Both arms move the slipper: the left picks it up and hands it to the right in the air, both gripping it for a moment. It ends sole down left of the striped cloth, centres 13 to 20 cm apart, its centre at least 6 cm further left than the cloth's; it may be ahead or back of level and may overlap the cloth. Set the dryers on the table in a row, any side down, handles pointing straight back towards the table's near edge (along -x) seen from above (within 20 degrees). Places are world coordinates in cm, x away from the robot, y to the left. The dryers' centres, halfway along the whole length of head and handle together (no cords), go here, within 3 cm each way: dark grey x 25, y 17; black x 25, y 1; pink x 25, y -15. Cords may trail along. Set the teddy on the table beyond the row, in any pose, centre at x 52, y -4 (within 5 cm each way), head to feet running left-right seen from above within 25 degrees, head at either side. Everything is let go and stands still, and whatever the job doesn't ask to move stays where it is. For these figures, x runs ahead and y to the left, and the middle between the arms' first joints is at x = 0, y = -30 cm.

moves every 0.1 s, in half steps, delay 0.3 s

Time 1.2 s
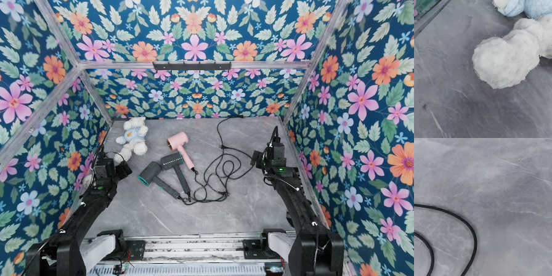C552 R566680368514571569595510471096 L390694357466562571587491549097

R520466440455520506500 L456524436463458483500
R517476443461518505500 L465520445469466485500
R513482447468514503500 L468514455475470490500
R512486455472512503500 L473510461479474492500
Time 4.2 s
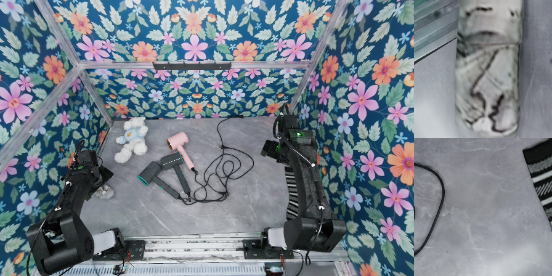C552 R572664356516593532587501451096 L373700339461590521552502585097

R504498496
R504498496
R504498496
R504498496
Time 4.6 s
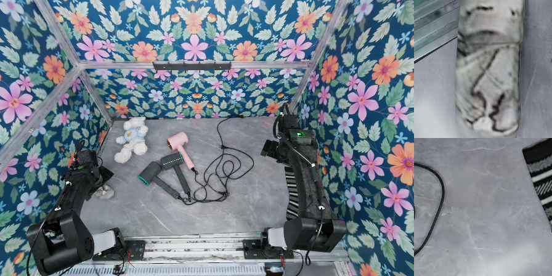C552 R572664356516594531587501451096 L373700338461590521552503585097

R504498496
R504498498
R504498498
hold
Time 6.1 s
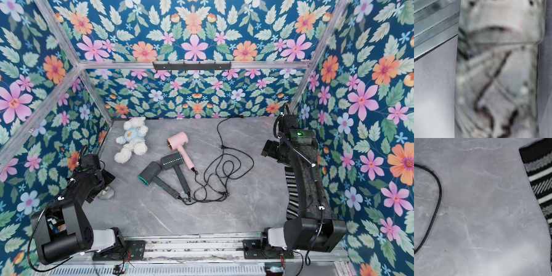C552 R573664355517594531587500450096 L371711338461591517552506585097

L501550512508506501500
L503536508506506501500
L503520508506506501500
L500500500500500500500
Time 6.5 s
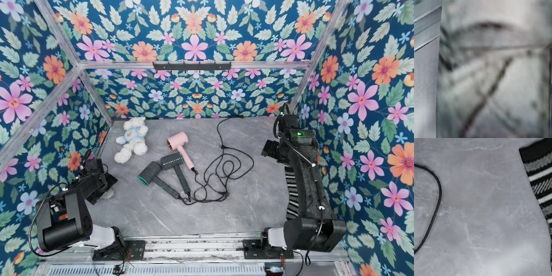C552 R573664355517594531587500450096 L370720340460590519553506585097

hold
L502502496
hold
hold
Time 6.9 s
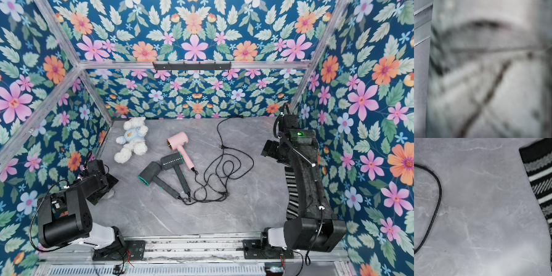C552 R573664355517594531587500450096 L369722341460590520553505585097

L500502498
L500500500
hold
hold
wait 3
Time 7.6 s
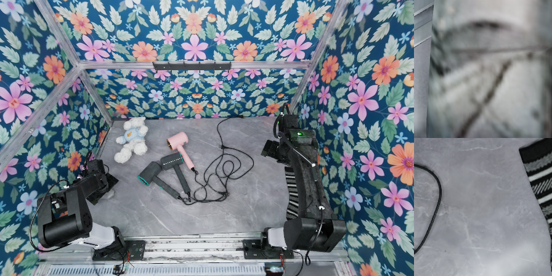C552 R573664355517594531587500450096 L369721341460590519553505585097

hold
L500504500502502500500
L502506500
L504508502504504500500
L506510503504506498500
L504510500504506498494
L506510501502506498494
L506508501502506498489
L506508501502506498489
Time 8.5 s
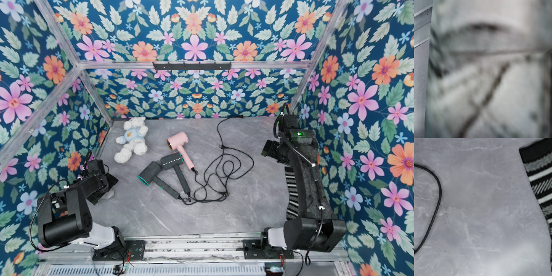C552 R573664355517594531587500450096 L369722341460589520553505585096

L506508499502506498489
L506510499500506498489
L506508499500506498489
L508508499500504498489
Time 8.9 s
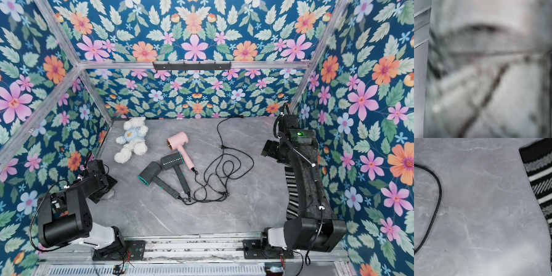C552 R573664355517594531587500450096 L369722341460589521553504585081

L508508501502506496489
L508508501502504496494
L508508499502504496494
L508484501502506496494
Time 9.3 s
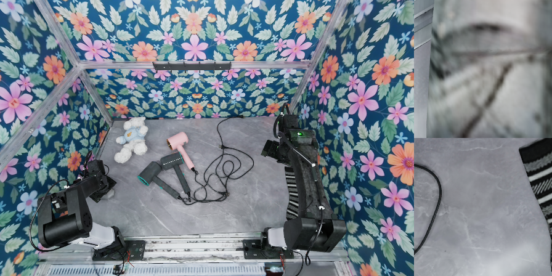C552 R573664355517594531587500450096 L369722341459589520553505585071

L508460501502506496504
L512424499500506496500
L512394503
L524378502504514498500
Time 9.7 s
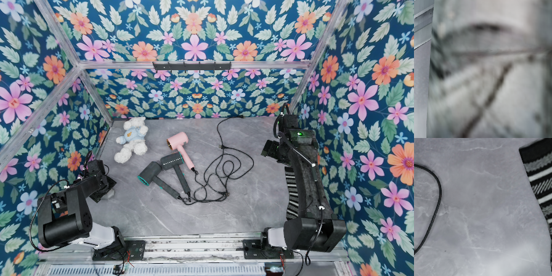C552 R573664355517594531587500450096 L369721341460589520553505585071

L539380492500522498500
L568394480494534495500
L586402478492542495500
L592438478492542495500
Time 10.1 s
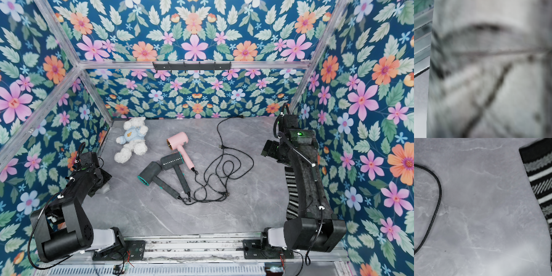C552 R573664355517594531587500450096 L369705343459588524554502584071

L584470478492536495500
L572496478492528495500
L558502483494522495500
L545500488498516496500
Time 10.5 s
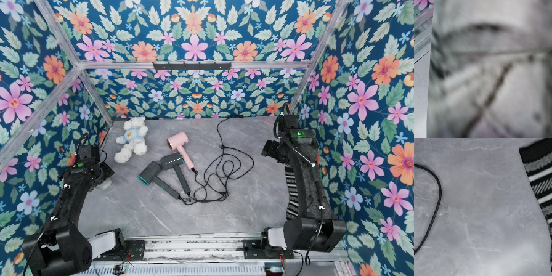C552 R573664355517594531587500450096 L381690342463588531568503573071

L535502489500512498500
L529504491502508498500
L525508492502506498500
L521508492502504498500
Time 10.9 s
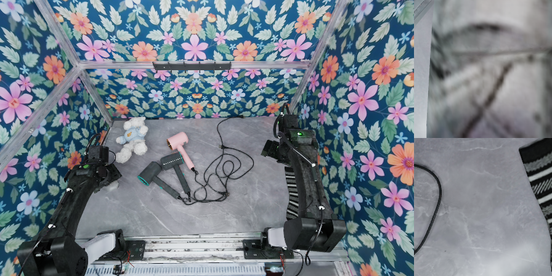C552 R573664355517594531587500450096 L390689340468589531576505564071

L519506492502504498500
L519506492504504500500
L517504493
L511504495
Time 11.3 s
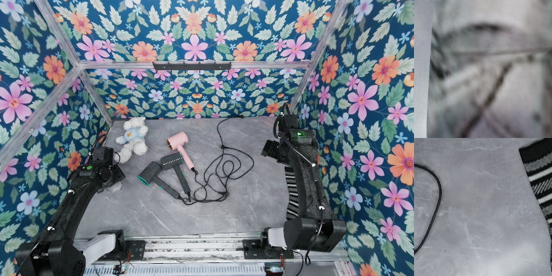C552 R573664355517594531587500450096 L393690340470590532579504561071

L502500496
L498502496
L498502496
L498502496
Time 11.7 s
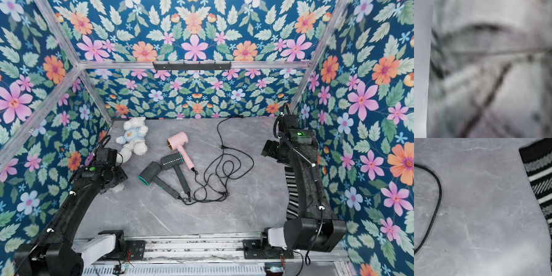C552 R573664355517594531587500450096 L396690339471590533580504560071

L500502496
L500502496
L500500496
L500502496
L500502496
L500502496
L500502496
L500502496
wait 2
L500498504
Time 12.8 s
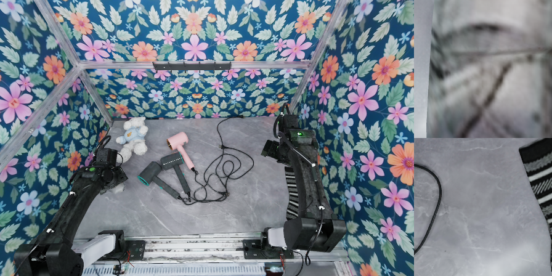C552 R573664355517594531587500450096 L396691339471590533580504560071

L500498504
L500498504
R492504503498500502500 L524494500500510500500
R485508507496500504500 L549490496502518500500
